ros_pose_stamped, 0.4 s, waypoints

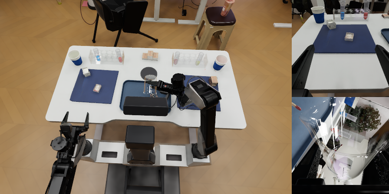R 338 -36 88, 34 91 -23, -20 31 93, 72. L 128 328 123, 100 -1 3, -1 -100 -3, 94. Camera -177 -21 909, 47 1 -88, 2 -100 1
right_pose: {position: {x: 0.3380, y: -0.0358, z: 0.0885}, orientation: {x: 0.022, y: 0.785, z: 0.587, w: 0.198}}
right_gripper: {position: 0.0715}
left_pose: {position: {x: 0.1285, y: 0.3281, z: 0.1233}, orientation: {x: -0.697, y: 0.014, z: -0.717, w: 0.005}}
left_gripper: {position: 0.0942}

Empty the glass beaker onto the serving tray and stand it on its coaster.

right_pose: {position: {x: 0.3429, y: 0.0038, z: 0.0845}, orientation: {x: 0.021, y: 0.785, z: 0.585, w: 0.204}}
right_gripper: {position: 0.0496}
left_pose: {position: {x: 0.1285, y: 0.3280, z: 0.1233}, orientation: {x: -0.697, y: 0.014, z: -0.717, w: 0.005}}
